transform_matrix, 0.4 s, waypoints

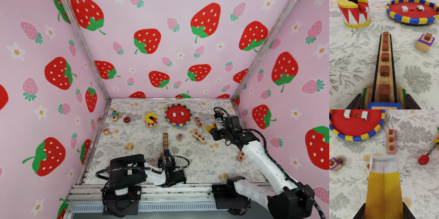R 298 -233 190, 61 16 -77, 26 -96 1, 38. L 196 59 57, 91 2 -42, 2 -100 1, 52. Camera -114 86 904, 63 -2 -78, -2 -100 2
right matrix: 0.746 0.264 0.611 0.298 0.208 -0.964 0.163 -0.233 0.633 0.006 -0.774 0.190; gripper: 0.038
left matrix: 0.417 0.021 0.908 0.196 0.015 -1.000 0.016 0.059 0.909 0.007 -0.418 0.057; gripper: 0.052

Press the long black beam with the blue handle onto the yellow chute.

right matrix: 0.746 0.264 0.611 0.298 0.208 -0.964 0.163 -0.233 0.633 0.006 -0.774 0.189; gripper: 0.000
left matrix: 0.440 -0.005 0.898 0.193 -0.004 -1.000 -0.004 0.058 0.898 -0.002 -0.440 0.049
